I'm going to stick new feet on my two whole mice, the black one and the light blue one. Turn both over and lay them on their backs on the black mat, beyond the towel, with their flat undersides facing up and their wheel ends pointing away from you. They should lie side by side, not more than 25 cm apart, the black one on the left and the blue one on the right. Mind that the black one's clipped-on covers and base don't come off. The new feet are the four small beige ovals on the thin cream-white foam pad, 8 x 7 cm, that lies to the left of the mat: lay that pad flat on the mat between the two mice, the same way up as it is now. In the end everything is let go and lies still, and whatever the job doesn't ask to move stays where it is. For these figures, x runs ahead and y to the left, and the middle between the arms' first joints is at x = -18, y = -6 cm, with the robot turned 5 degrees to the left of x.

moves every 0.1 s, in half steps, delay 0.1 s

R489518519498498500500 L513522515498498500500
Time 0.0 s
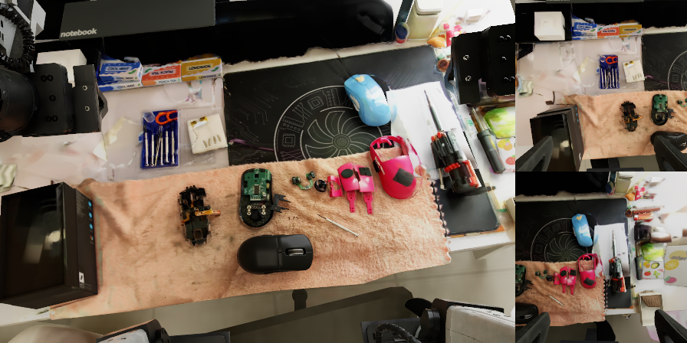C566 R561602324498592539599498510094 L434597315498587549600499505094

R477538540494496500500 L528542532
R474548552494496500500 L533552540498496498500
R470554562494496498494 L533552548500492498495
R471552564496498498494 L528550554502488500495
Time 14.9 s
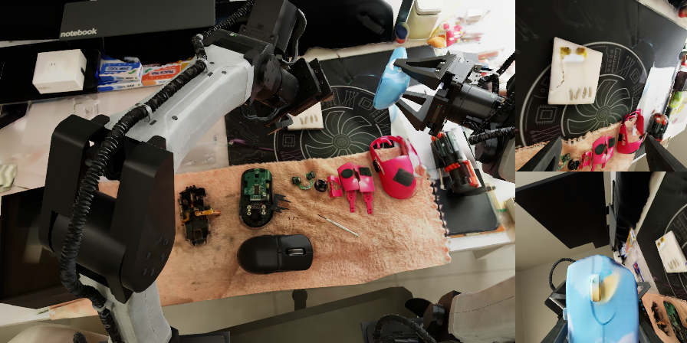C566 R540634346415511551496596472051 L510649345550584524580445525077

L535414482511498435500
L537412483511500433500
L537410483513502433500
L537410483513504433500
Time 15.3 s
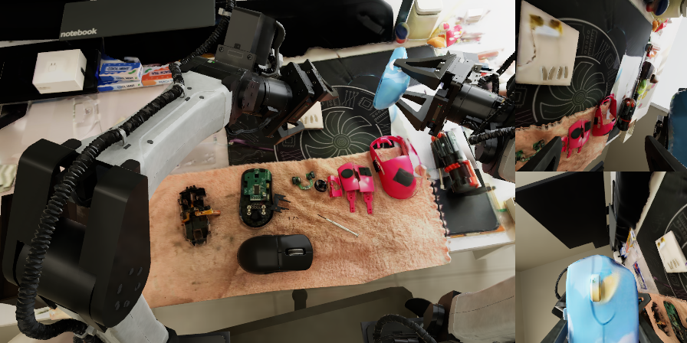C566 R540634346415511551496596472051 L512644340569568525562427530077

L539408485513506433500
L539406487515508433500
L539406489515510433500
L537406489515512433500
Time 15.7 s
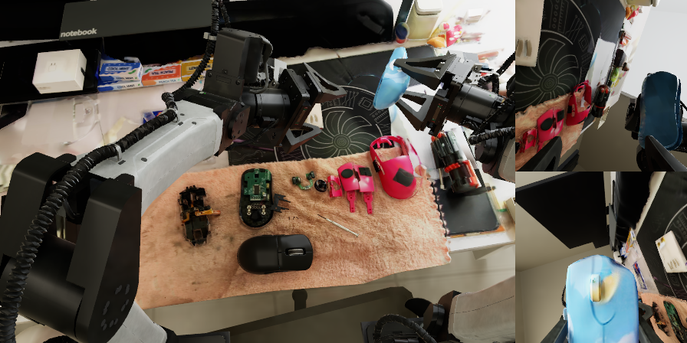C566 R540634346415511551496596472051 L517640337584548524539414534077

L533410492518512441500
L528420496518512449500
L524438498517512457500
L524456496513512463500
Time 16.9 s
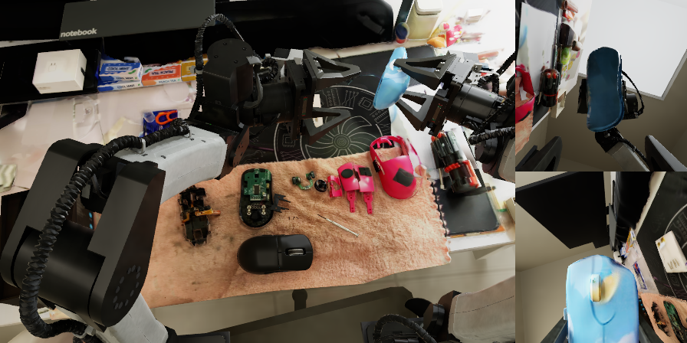C566 R540634346415511551496596472051 L523628337597512520506404529077

hold
hold
hold
hold
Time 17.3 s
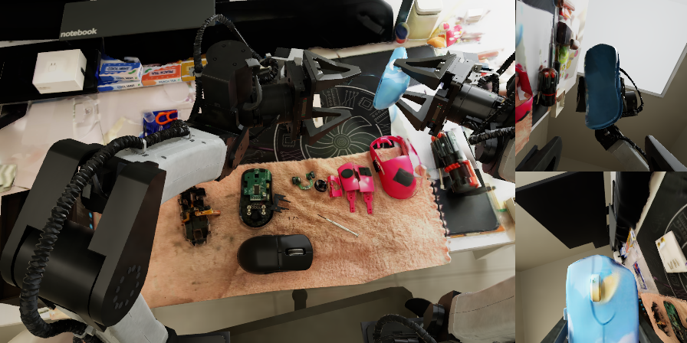C566 R540634346415511551496596472051 L523627336598511519505404527077

hold
L528504506
L555504510
L575502517
L582488526504496498500
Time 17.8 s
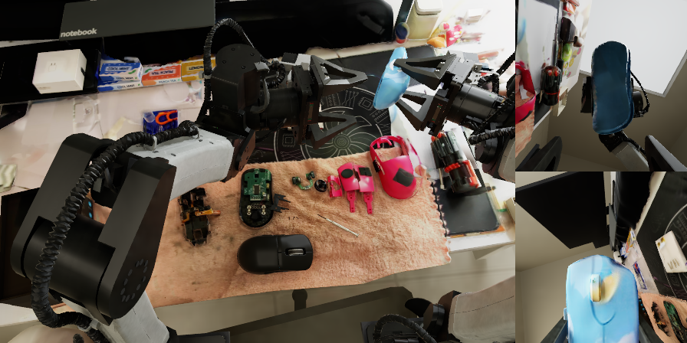C566 R540634346415511551496596472051 L527630335598512516507405529077

L566478533506492496500
L552478532504490496500
L532480526502490498495
L516478525502490498495
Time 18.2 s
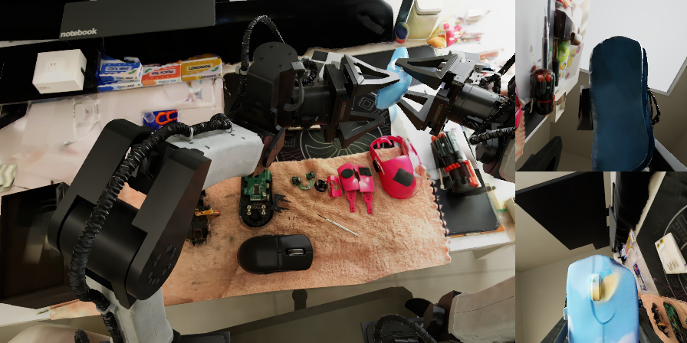C566 R540634346415511552496596472051 L537631336598512515508404527076

L508476523502492496493
L507480521502492498493
L507480519502494498493
L507484519500494498493
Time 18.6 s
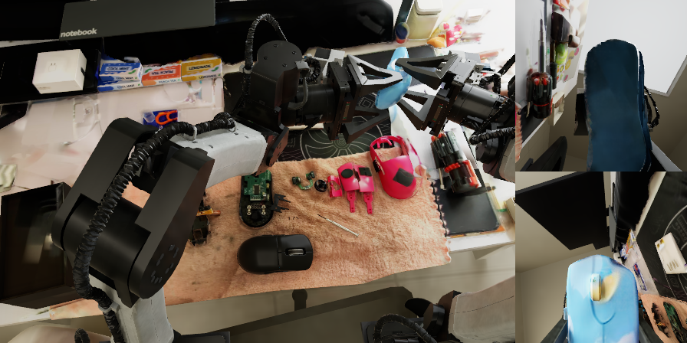C566 R540634346415511552496596472051 L538631337598512516507404526067

L505488514498494498493
L503494508498496500493
L502500502498498500493
L502500500498500500493
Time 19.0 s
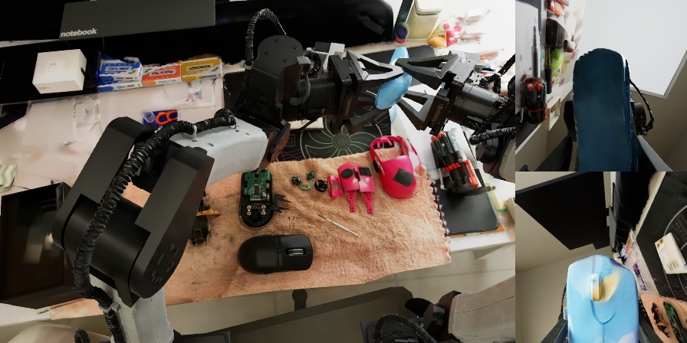C566 R540634346415511552496596472051 L538629339598511519506404526056

L502500500498500500493
L500500500500500500493
L500500500500500500493
L500500500500500500493
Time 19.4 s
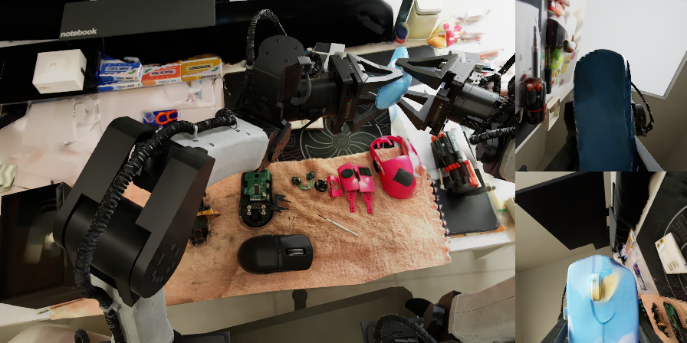C566 R540634346415511552496596472051 L539629339598511519505404527048

L500500500500500500495
L500500500500500500495
R498500498500500500530 L500498500500500500506
R500500498500500500530
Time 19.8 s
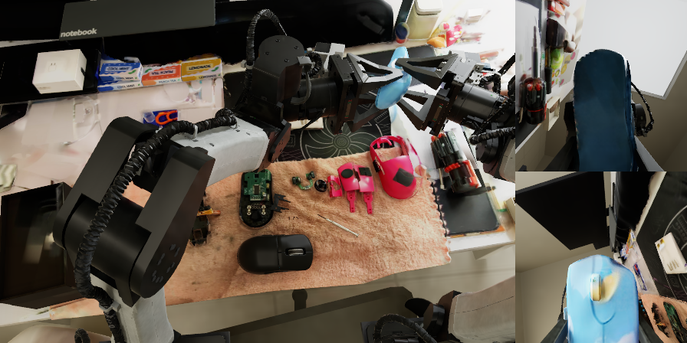C566 R540634346415511551496596472056 L539629339598511519506404527048

R500502500500500500518
R500504500 L500496498
R502506502 L500494498
R502506502 L500494500
R523502486 L484494499504498506500
R546500469 L468494500505496514500
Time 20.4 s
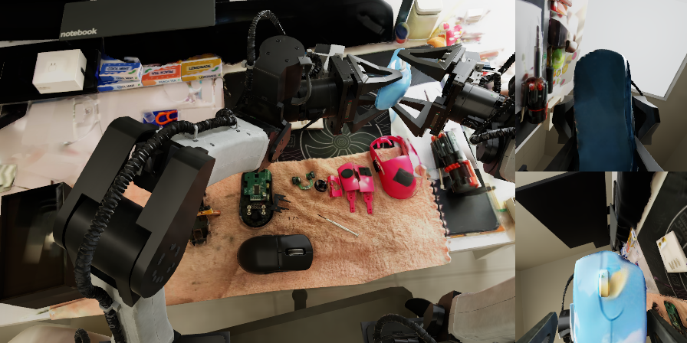C566 R540633346414511551496596473080 L539630339597512519506404528048

R564496450498512500500 L460494503508492527500
R572494441496522500500 L460484505514490535500
R552494450498520498500 L459482509512488533500
R540510439490522501500 L463482513515488537500
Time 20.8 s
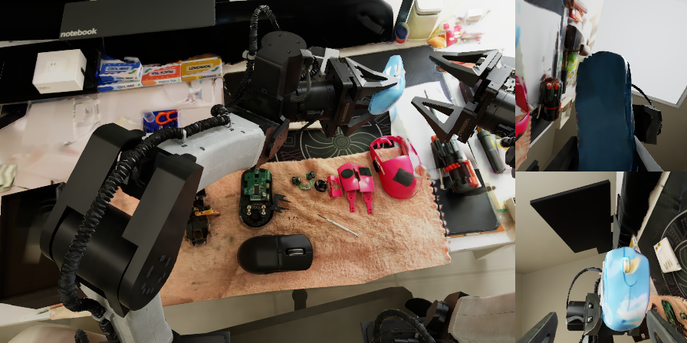C566 R551629341420510559496597477080 L536632339595523521517406529048

R541524435483526507500 L465486514515490543500
R530530444483522509500 L469484510516492535500
R532524448485522507500 L471482508515494539500
R528524448485522509500 L472486506517494543500
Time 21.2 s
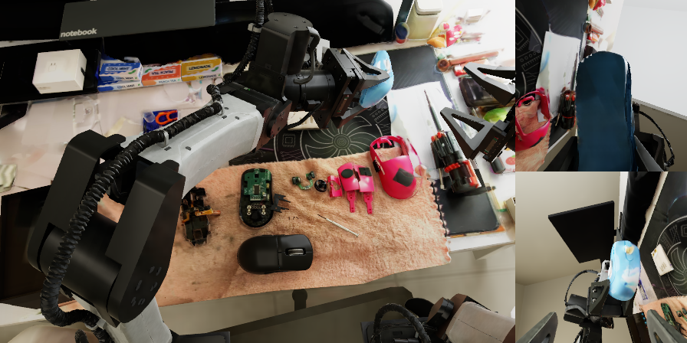C566 R558626334428511569495598479080 L533633342588540527533410528048

R530524446485522509500 L473488512518496551500
R526524448485520509500 L475492510518498553500
R509528465485512509500 L477506506516500557500
R496532476485504511500 L477524506512498561500
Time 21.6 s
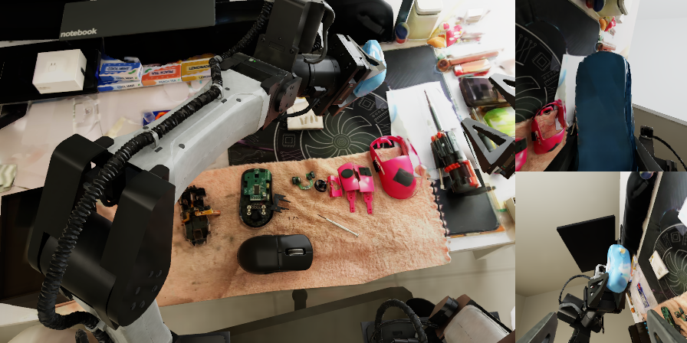C566 R565624328437512577493598479080 L532631346576555534550417523048

R489532483487500511500 L477544508507500565500
R491534487487500511500 L477560508503500566500
R493530487489500509500 L474566506503500566500
R493530487489500509500 L472564506503500566500
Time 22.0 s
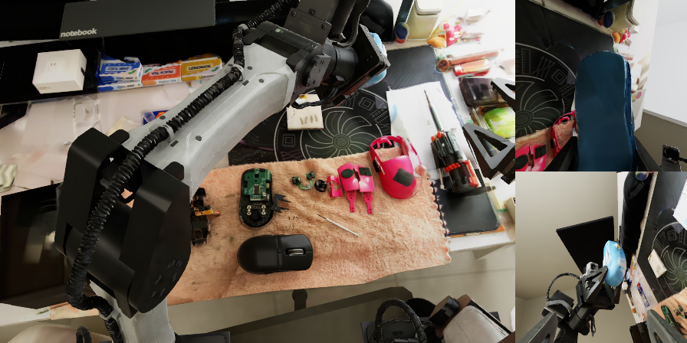C566 R564625327438513577492597477080 L533632349559571538570431518048

R495526490491500509500 L472558506505502567500
R497518492493500508500 L473554508505504567500
R498510496 L472554504505506567500
L470556502503506568500
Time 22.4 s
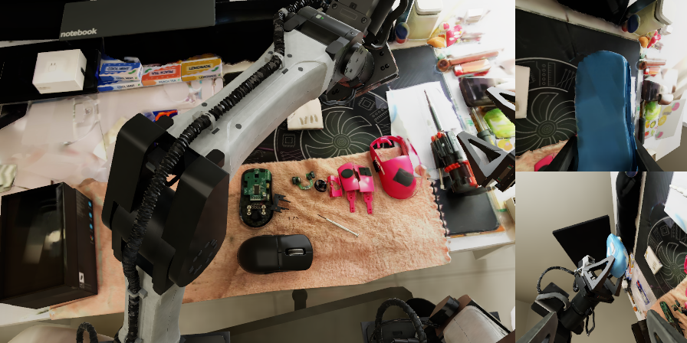C566 R563628325438514577489596474080 L534639351538583541587452515048

L468560500503506568500
L466560500501508568500
L464566497501508566500
L464570497499508564500
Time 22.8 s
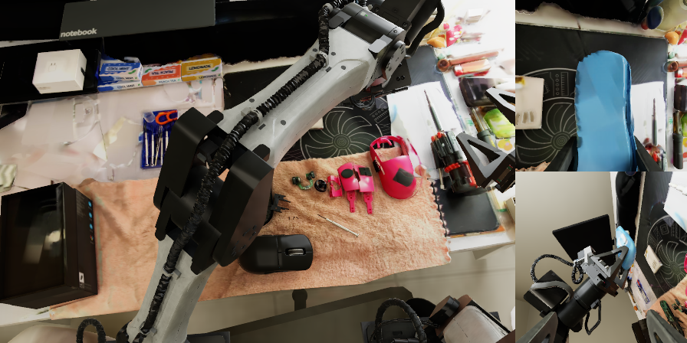C566 R563628325437513577488596474080 L535646353517589543597476511048

L462572495498504550500
L464566493497502536500
L464556493496502524500
L466550496497500520500
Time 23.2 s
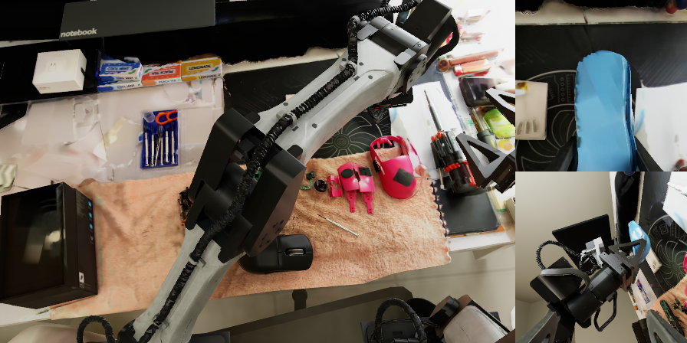C566 R563629325437513577488596473080 L535654353503590544599493508048

L472546496497500516500
L474544496499500514500
L476546496497500514500
L474546494497502514500
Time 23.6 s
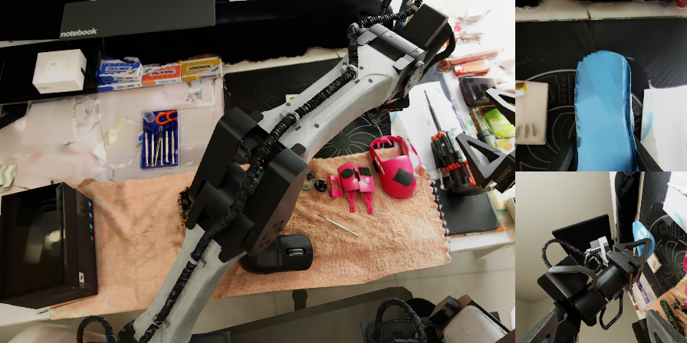C566 R563629325437513577488596473080 L535658353501590544600495508048

L478540496499502512500
L478542496497502512500
L476538494497500512500
L478530496499500512500
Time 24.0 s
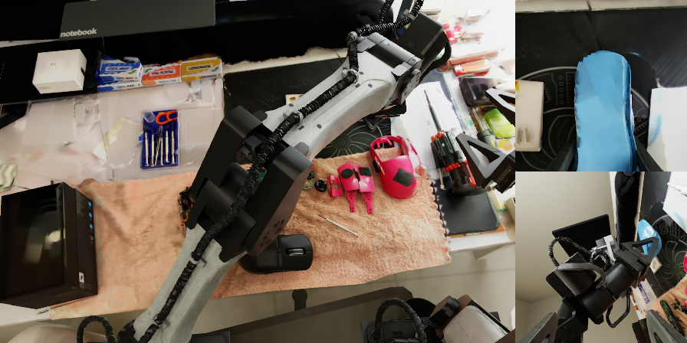C566 R563629325437513577488596473080 L535661353501590544600495508048

L476532494497500512500
L474530492497500514500
L474528492497500514500
L474528492495500514500
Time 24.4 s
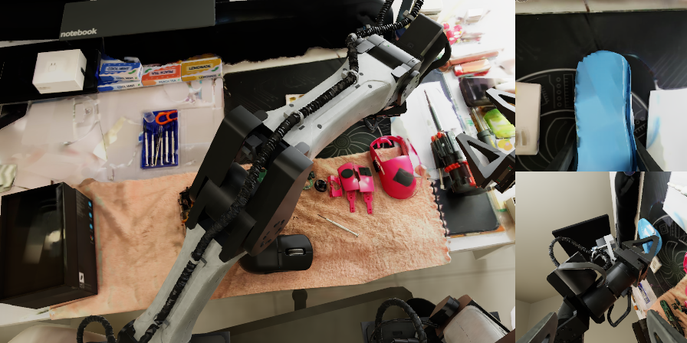C566 R563629325437513577488596473080 L535661354501590544600495508048

L474528492495500514500
L476524492495500512500
L480520493495500510500
L486512495497500508500
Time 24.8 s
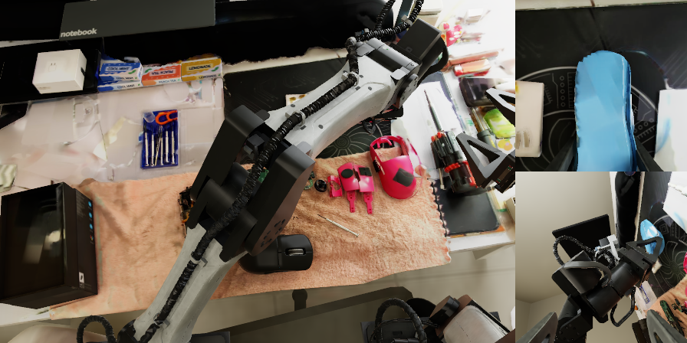C566 R563629325437513577488596473080 L533664353498590544600498508048

L490508495
L492508495
L494508496
L496506494
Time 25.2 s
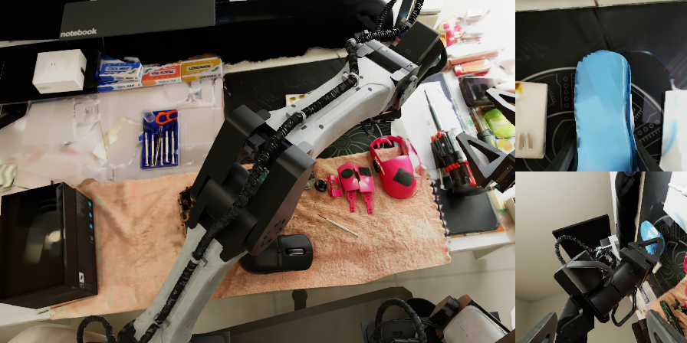C566 R563628325437513577488596474080 L533664353497590544600500508048

L496506494
L496506494
L498506496
L498506496
L498504496
L498504498
L498504496
L498504496
L498504496
L498504498
L498504498
L498504498
L498504496498500500530
L498504496498500500530
L502498500500500498518
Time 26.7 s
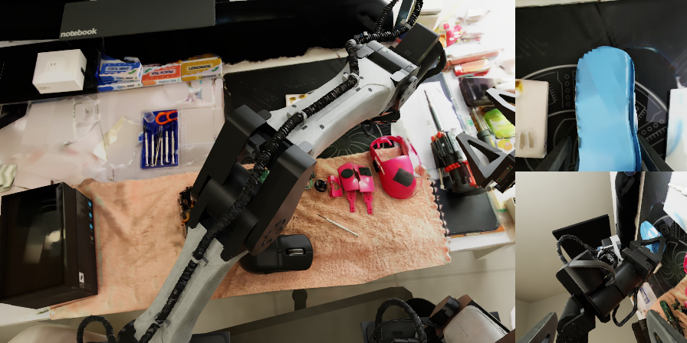C566 R563628325437513577488596474080 L531666352495590542600502508068

L510484507504500494500
L513478511507500492500
L513478511507500492500
L511448511507500492500
L509416509507500492500
L506390502502512496500
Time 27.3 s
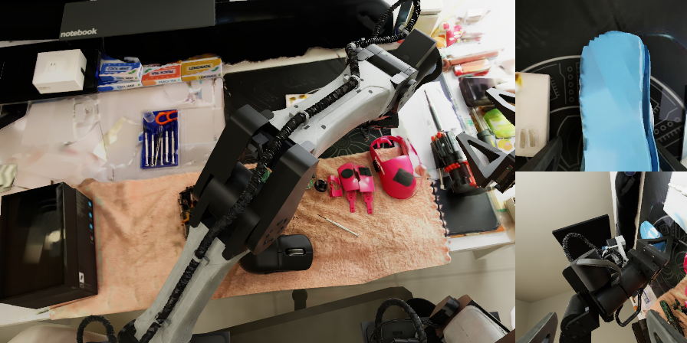C566 R563628325437513577488596474080 L531667351493591541600504508077

L500376494498524498500
L489386479494538504500
L480392469491548507500
L473390462491554507500
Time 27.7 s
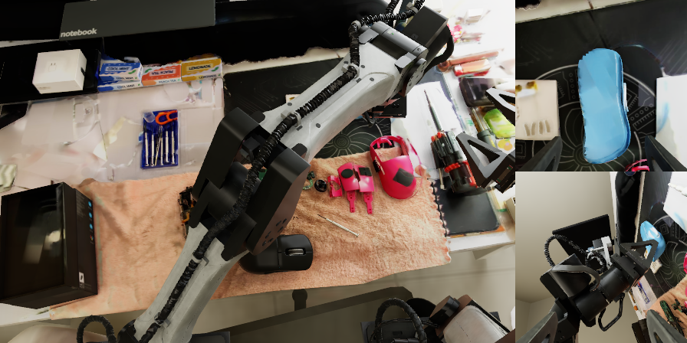C566 R563628325437513577488596474080 L532657351496592539600506497077

L471390462492556505500
L465398451492556503500
L460414441492558505500
L455430429489560507500
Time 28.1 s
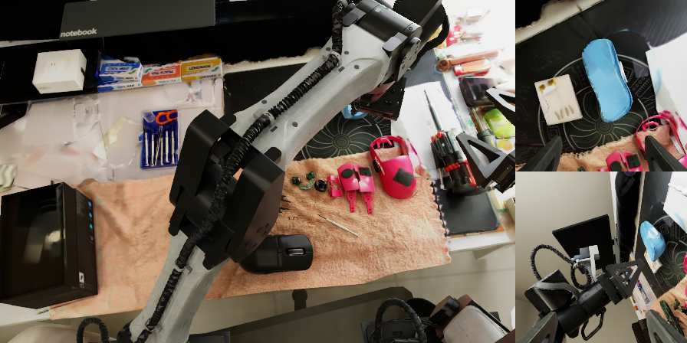C566 R563628325437513577488596474080 L528647346501594534596509472077

L453438425490560505500
L451444420490558503500
L450448418492558503500
L466454441496544500500
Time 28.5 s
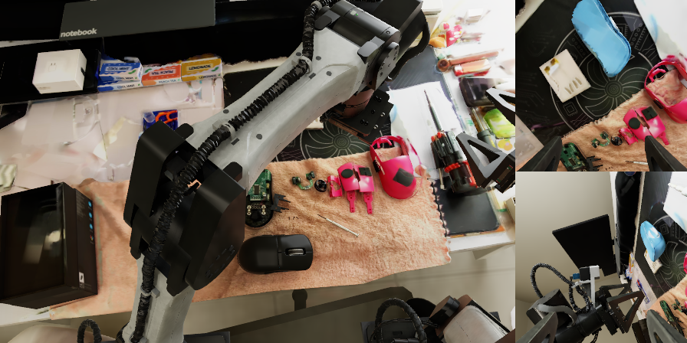C566 R563628325437513577488596474080 L520642334503597526584511447077

L468460440496542498500
L464466435496544498500
L464472437496538498500
L466468437498540494500
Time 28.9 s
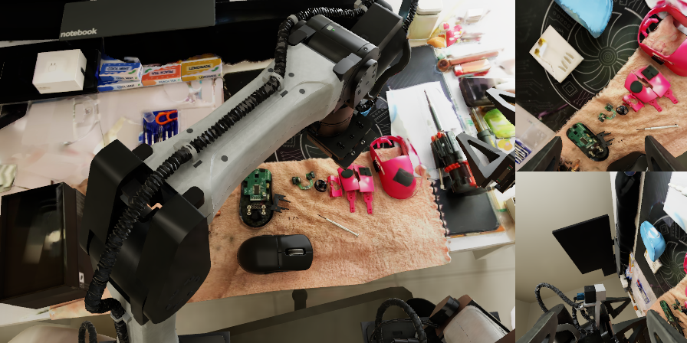C566 R563628325437513577488596474080 L513641324503598519571511431077

L466468435498542494500
L468474440496538494500
L468478438497540492500
L465486429496542494500
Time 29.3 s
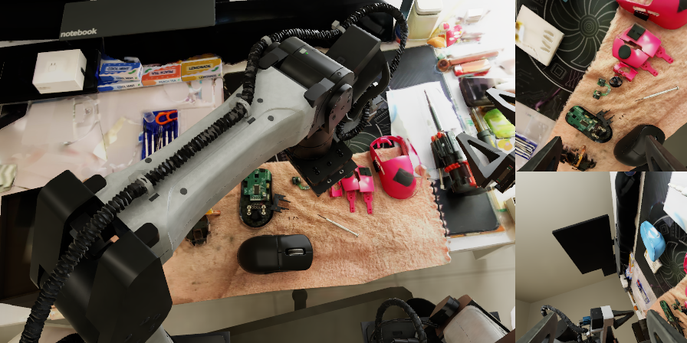C566 R563628325437513577488596474080 L507640315505599515558509419077

L467488431496538494500
L471490434497542492500
L473494430497544492500
L476496436497540492500
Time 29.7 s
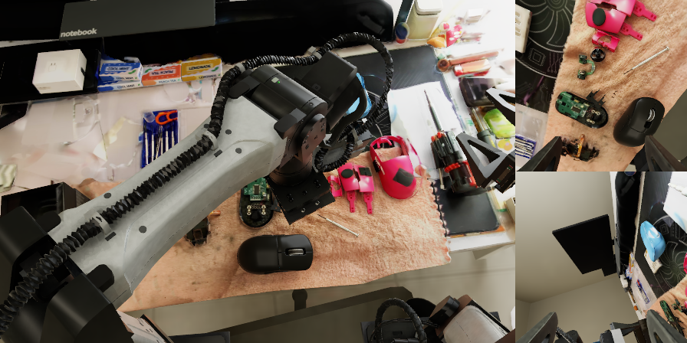C566 R563628325437513577488596474080 L500641305505599509543506410077

L480500438497542492500
L484500447497540490500
L484506445497540492500
L495498462499530490500
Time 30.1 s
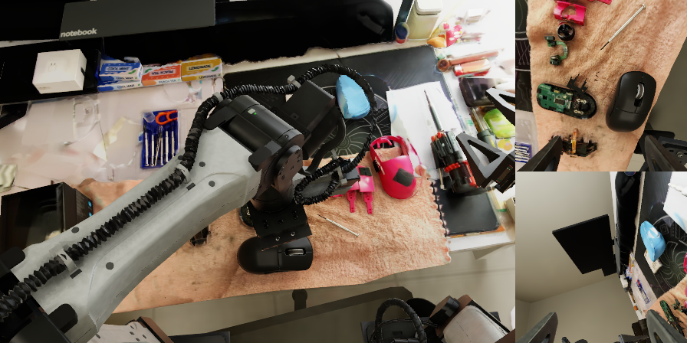C566 R563628325437513577488596474080 L494644296505600504527502404077

L502498468501524490500
L506500472501520490500
L504504470499518490500
L504502472499516490500
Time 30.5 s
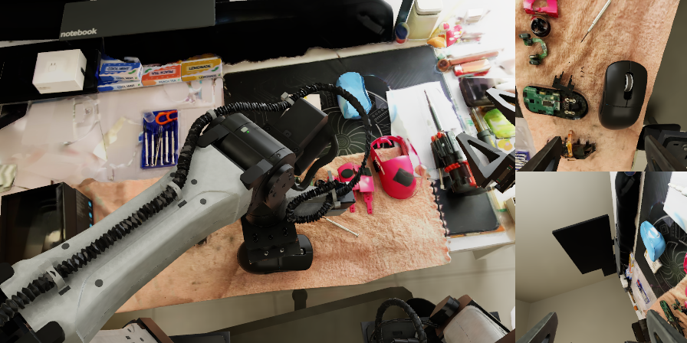C566 R563628325437513577488596474080 L493647292505600502517501401077

L506500476501514488500
L508498478501514488500
L508498478501514488500
L510498479501512488500
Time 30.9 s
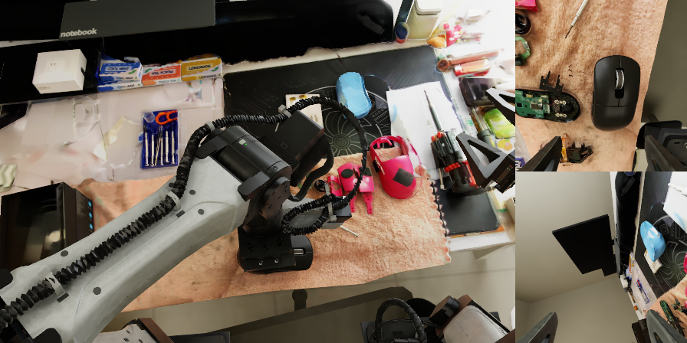C566 R563628325437513577488596474080 L492649290505600500512500401077

L509496481501510490500
L509492485503508490500
L511488489503508488500
L509488491503506490500
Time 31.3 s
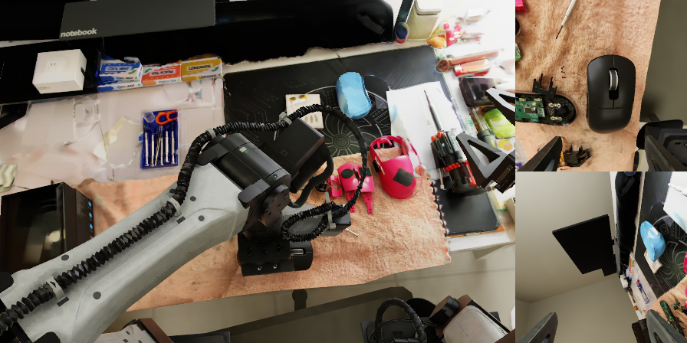C566 R563628325437513577488596474080 L492650288506600500509499400077

L509486491503506490500
L509486491501506490500
L507488492501504492500
L504494494500502494500
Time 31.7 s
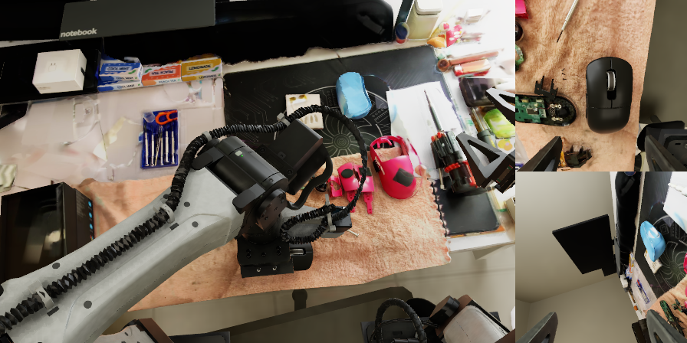C566 R563628325437513577488596474080 L492649288508600501508500400077

L502500496
hold
hold
hold
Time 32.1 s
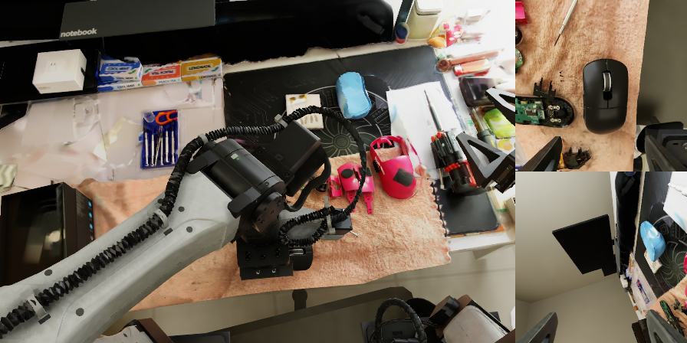C566 R563628325437513577488596474080 L492649287510599501507500400077

hold
L504520498
L506542496
L508558497
L512564503
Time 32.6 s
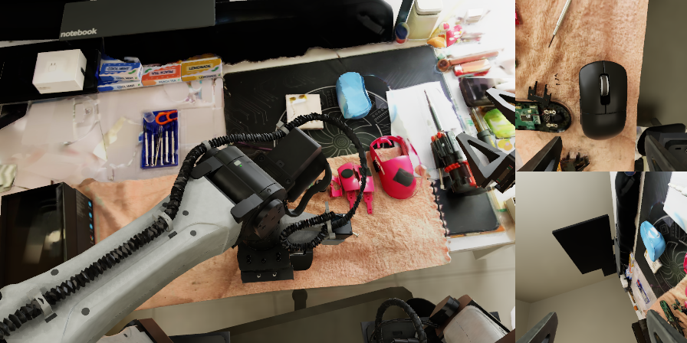C566 R563628325437513577488596474080 L492652286510600500505500400077

L514562507
L515562511
L511552511500494500500
L511540511500492500500
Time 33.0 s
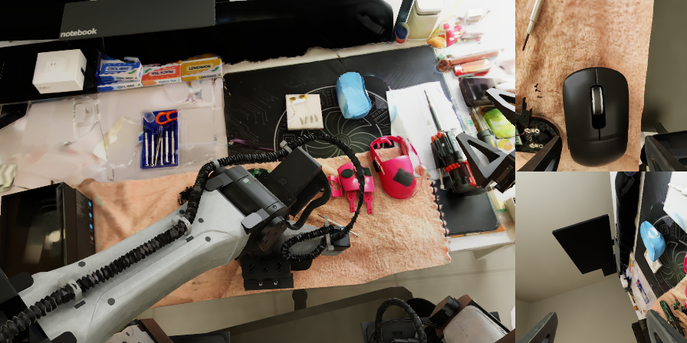C566 R563628325437513577488596474080 L493661285510599500504500400077

L507526509500492500495
L506518506498492502495
L502514502496494504493
L500514500496494504493
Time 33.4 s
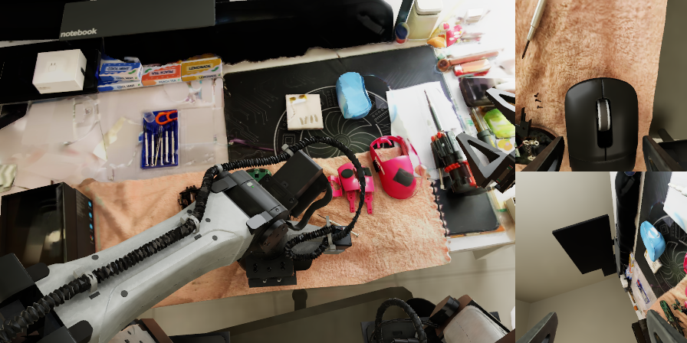C566 R563628325437513577488596474080 L494663286512599502505501400072

L498514500496494504493
L498512500496494504493
L498510500496494504493
L498506500498496504493
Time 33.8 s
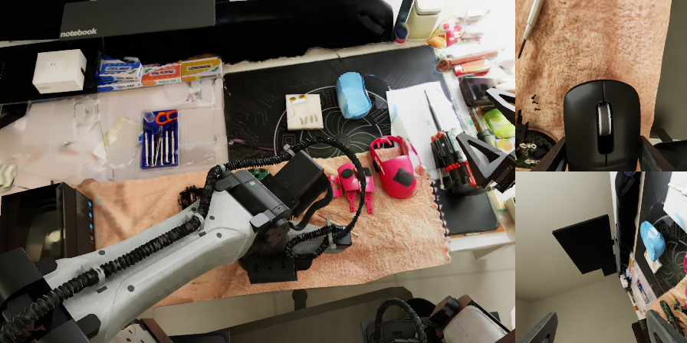C566 R563628325437513577488596474080 L494664286511599501506500400062

L500502500500498502493
L500502500500498502495
L500502502500500502495
L500474502500500500506
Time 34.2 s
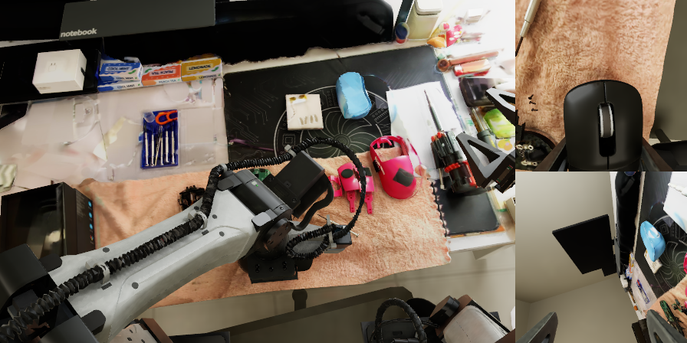C566 R563628325437513577488596474080 L494665286510599500507500400059

L500444504
L502434506497486492500
L502430506493474481500
L496436502490464473500
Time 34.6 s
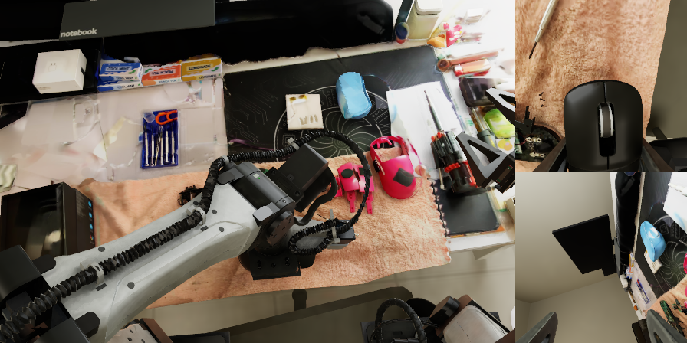C566 R563628325437513577488596474080 L495661287511599499510498400059

L492434501488458469500
L498434504488458465500
L500436504486458465500
L502438506484460465500
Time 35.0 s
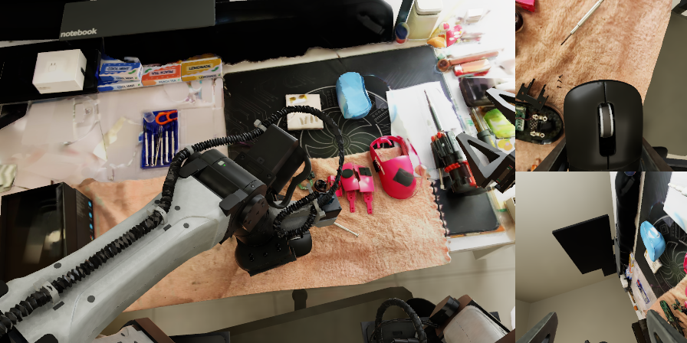C566 R563628325437513577488596474080 L493655288524597497530490405059

L502438506485460463500
L501438510487460461500
L501434514487460459500
L499438516487462459500
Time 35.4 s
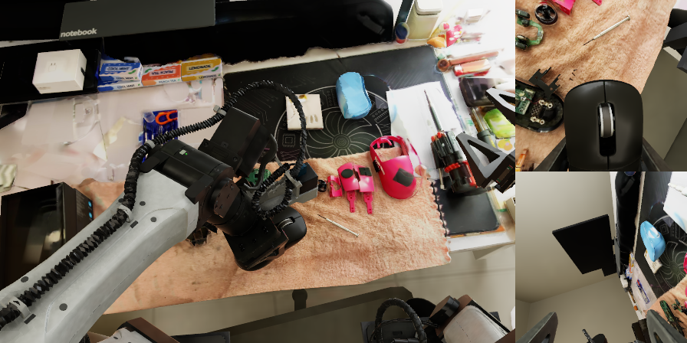C566 R563628325437513577488596474080 L491650290538592496549476416059

L499440516485464459500
L499442518485466459500
L497440520485466457500
R486500501500496500500 L496440526487466457500
